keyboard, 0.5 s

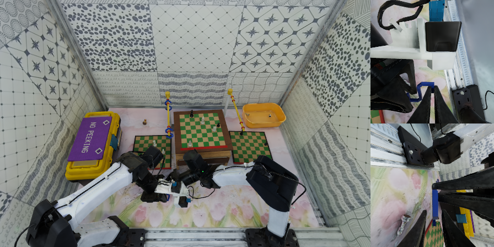R -84 767 265, -89 35 -30, -43 -87 24, 26. L -78 739 219, 44 87 -23, -22 -15 -96, 4. Camera 879, 1 78 63, 100 -1 0

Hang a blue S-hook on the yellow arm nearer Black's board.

R> w1 x26 L> x4
